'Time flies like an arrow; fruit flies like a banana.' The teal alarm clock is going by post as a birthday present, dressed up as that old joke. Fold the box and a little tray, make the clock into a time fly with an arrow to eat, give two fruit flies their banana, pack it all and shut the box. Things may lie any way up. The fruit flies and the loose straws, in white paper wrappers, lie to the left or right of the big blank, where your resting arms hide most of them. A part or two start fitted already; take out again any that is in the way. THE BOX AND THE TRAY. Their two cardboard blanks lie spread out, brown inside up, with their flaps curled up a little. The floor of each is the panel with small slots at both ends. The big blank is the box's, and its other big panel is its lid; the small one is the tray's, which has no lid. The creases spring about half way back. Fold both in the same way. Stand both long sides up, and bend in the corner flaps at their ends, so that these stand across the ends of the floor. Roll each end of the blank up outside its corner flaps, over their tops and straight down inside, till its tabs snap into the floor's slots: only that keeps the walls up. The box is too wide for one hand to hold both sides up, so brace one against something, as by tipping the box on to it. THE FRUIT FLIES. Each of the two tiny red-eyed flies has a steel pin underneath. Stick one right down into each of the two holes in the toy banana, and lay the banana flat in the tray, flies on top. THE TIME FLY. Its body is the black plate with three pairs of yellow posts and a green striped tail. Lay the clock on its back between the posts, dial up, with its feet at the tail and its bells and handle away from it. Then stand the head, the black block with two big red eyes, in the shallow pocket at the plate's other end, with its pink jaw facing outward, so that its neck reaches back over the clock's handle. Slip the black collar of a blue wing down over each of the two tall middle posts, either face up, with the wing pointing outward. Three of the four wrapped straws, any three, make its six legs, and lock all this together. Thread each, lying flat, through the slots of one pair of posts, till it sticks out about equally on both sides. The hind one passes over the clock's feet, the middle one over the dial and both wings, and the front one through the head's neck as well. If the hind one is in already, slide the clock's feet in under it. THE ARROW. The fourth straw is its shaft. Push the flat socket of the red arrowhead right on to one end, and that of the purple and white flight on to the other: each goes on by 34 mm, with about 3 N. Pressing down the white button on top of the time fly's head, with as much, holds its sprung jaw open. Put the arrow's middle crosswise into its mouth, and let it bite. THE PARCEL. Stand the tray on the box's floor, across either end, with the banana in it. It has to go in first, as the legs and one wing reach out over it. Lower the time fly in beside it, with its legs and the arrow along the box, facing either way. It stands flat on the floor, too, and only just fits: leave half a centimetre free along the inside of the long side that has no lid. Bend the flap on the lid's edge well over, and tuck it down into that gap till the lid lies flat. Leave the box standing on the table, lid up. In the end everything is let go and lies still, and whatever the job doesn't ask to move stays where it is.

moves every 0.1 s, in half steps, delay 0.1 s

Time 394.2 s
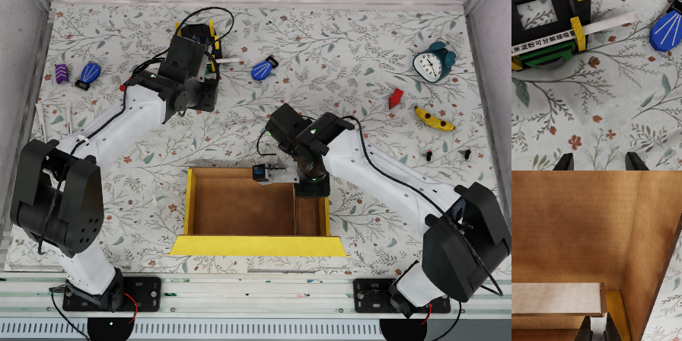C572 R529704310506600502500498600008 L472699364519585549597493475036

R493548508
R493544506
R494542504
R497540501
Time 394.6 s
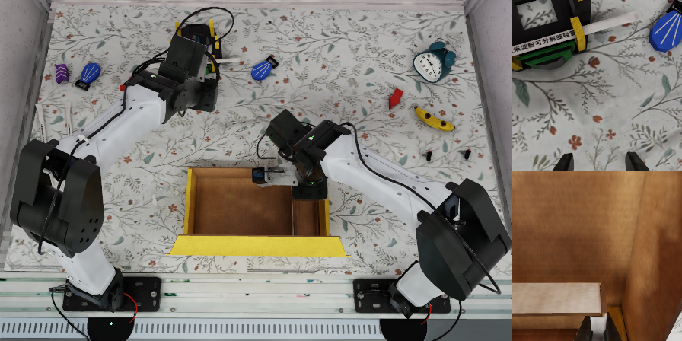C572 R529708311504600504500496600008 L472699364519585549597493475036

R498538499
R498534499496504499500
R501534498496504499500
R501534498496506499500
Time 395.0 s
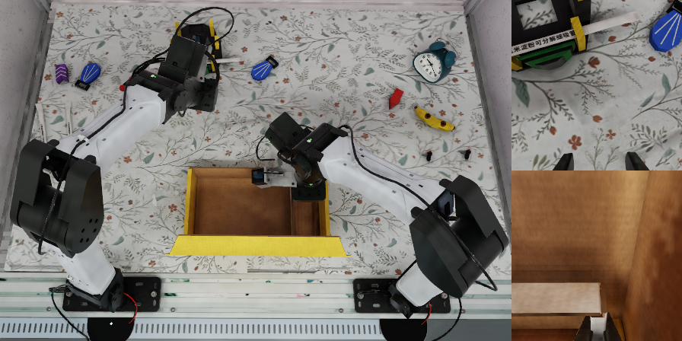C572 R528711311504600504500496600008 L472699364519585549597493475036

R501534496496504499500
R501528496494504498500
R501524496494504498500
R501520496494504498500
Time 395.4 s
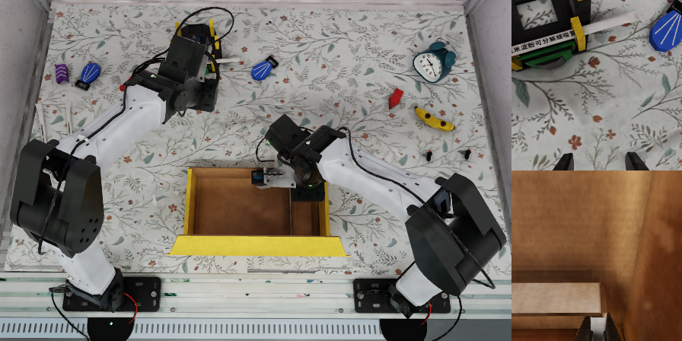C572 R528714312504600505500495600008 L472699364519585549597493475036

R501518496496504499500
R501518496496504499500
R502518494494504498500
R502518494494504498500
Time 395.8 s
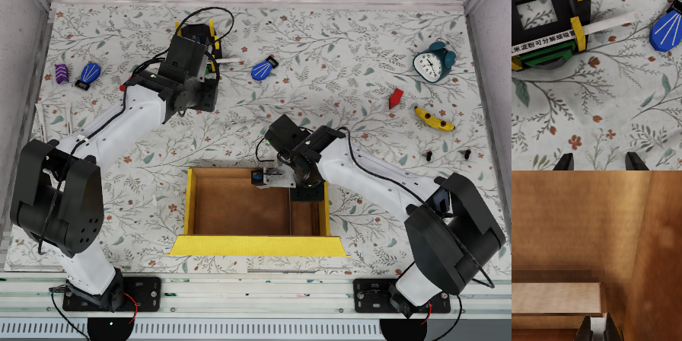C572 R528714312503600505500495600008 L472699364519585549597493475036

R502518494495504496500
R502518494495504496500
R502518494494504498500
R504518495494504498500
R504518495494504498500
R504518495495504496500
R502518494495504496500
R504518495494504498500
R504518495494504498500
R504518495495504496500
R502518494495504496500
R504518495494504498500
R504518495494504498500
R504518495494504498500
R502518494494504498500
R502518494495504496500
R502516494494504498500
R504512495496504499500
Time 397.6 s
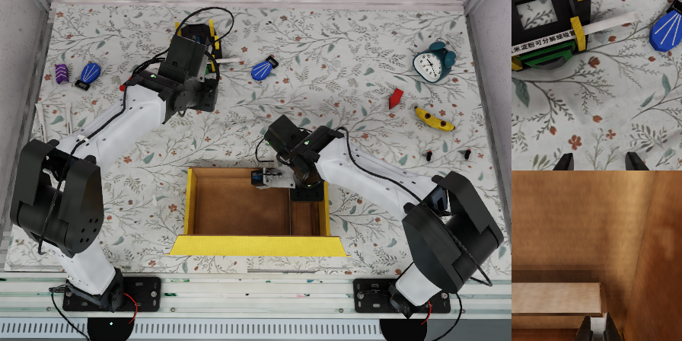C572 R528715312504600504500496600008 L472699364519585549597493475036

R501510496
R502510494
R501510496
R501510496
R501510496
R501510496
R501510496
R501510496
R501508496
R501504496
